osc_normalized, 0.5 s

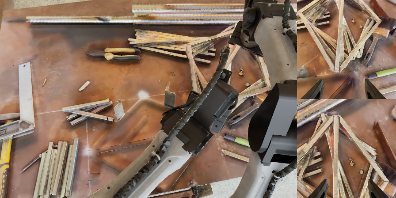R 443 -496 159, 30 -46 -84, -79 -61 5, 65. L 299 -294 145, 45 -57 -69, -77 -64 3, 65. Camera 91 -43 702, 44 -15 -88, -33 -95 0

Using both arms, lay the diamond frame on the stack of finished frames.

[-0.002, 0.000, 0.002, 0.006, 0.009, 0.000, -0.41, 0.001, 0.001, -0.001, -0.003, 0.004, 0.013, -0.41]
